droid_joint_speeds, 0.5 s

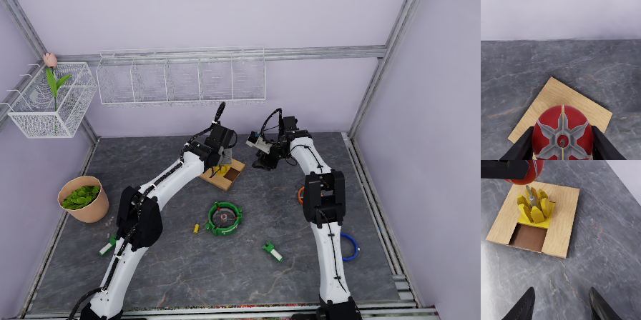R joints 7 143 128 -51 -39 -55, 552 -134 71, 24 66 -71, 94 -35 -1, 54. L joints -34 141 131 -40 -22 -24, 553 9 117, 69 -2 -72, -2 -100 1, 55. Camera -106 -60 888, 63 -1 -78, -2 -100 -1

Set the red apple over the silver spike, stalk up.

[0.00, 0.00, 0.00, 0.00, 0.00, 0.00, 0.43, 0.00, 0.00, 0.02, -0.02, 0.01, 0.00, 0.53]
